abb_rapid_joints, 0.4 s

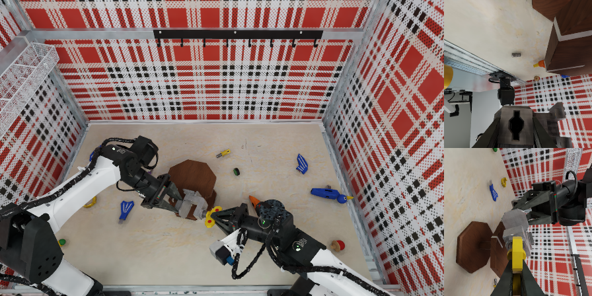R joints 44 44 26 2 -22 -85, 177 -50 213, 40 88 -27, 28 17 95, 8. L joints -26 93 77 -67 46 -93, 227 62 185, -22 -69 -68, 91 -39 10, 31. Camera -124 -61 876, 64 -1 -77, -1 -100 1
T_ROB_R: MoveAbsJ [43.8,44.4,25.5,2.1,-21.5,-85.3], vmax, fine, tool0;
T_ROB_R: g_MoveTo 7.9;
T_ROB_L: MoveAbsJ [-25.7,92.6,77.0,-66.7,46.0,-93.2], vmax, fine, tool0;
T_ROB_L: g_MoveTo 30.6;

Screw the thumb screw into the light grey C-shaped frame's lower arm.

T_ROB_R: MoveAbsJ [43.3,44.6,25.3,2.9,-22.2,-50.0], vmax, fine, tool0;
T_ROB_R: g_MoveTo 0.0;
T_ROB_L: MoveAbsJ [-26.1,92.6,77.0,-66.5,46.0,-93.2], vmax, fine, tool0;
T_ROB_L: g_MoveTo 0.0;
